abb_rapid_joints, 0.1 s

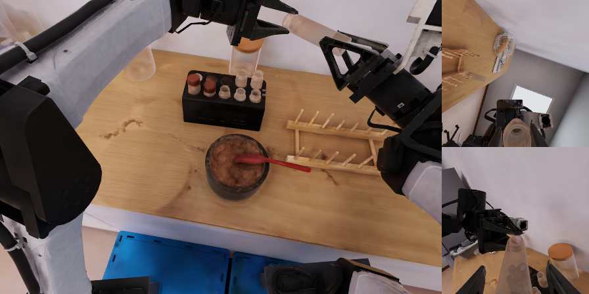R joints -20 72 33 55 -57 36, 353 -209 311, 78 61 15, 61 -69 -38, 59. L joints -26 123 117 -25 64 -81, 418 -146 304, -4 -97 -23, 31 -23 92, 25. Camera 52 0 556, 46 -7 -89, -7 -100 4
T_ROB_R: MoveAbsJ [-20.5,72.3,32.8,55.2,-57.0,36.5], vmax, fine, tool0;
T_ROB_R: g_MoveTo 59.4;
T_ROB_L: MoveAbsJ [-26.2,122.7,117.0,-24.6,63.6,-81.4], vmax, fine, tool0;
T_ROB_L: g_MoveTo 24.6;

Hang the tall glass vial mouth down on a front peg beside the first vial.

T_ROB_R: MoveAbsJ [-20.5,72.3,32.8,55.3,-57.0,36.5], vmax, fine, tool0;
T_ROB_R: g_MoveTo 60.3;
T_ROB_L: MoveAbsJ [-26.1,122.4,117.0,-24.7,63.5,-81.3], vmax, fine, tool0;
T_ROB_L: g_MoveTo 17.9;
